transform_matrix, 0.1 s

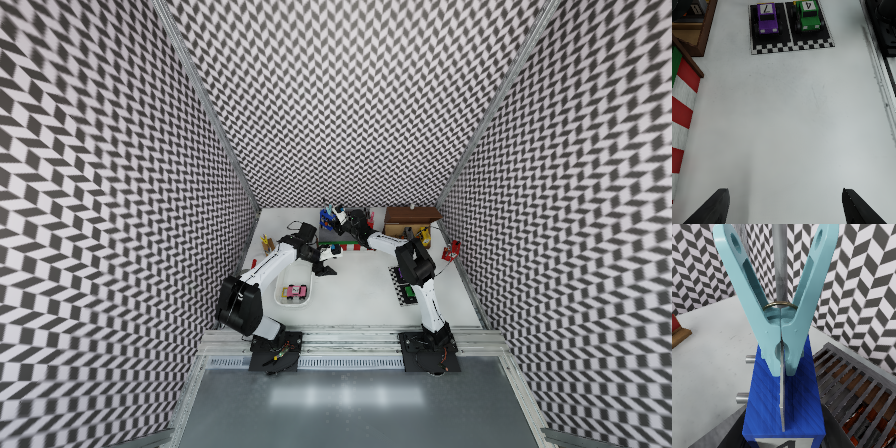R 518 87 156, 62 74 -27, 77 -64 1, 34. L 257 75 171, -3 -75 -66, -100 2 2, 71. Camera -112 59 896, 63 1 -77, 0 -100 -1
right matrix: 0.168 0.767 0.619 0.518 0.213 -0.641 0.737 0.087 0.962 0.008 -0.272 0.156; gripper: 0.034
left matrix: -0.002 -1.000 -0.029 0.257 -0.658 0.023 -0.752 0.075 0.753 0.017 -0.658 0.171; gripper: 0.071

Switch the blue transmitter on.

right matrix: 0.176 0.773 0.610 0.515 0.224 -0.634 0.740 0.086 0.959 0.006 -0.285 0.138; gripper: 0.000
left matrix: 0.055 -0.996 0.068 0.261 -0.597 -0.087 -0.798 0.085 0.801 0.004 -0.599 0.154; gripper: 0.070
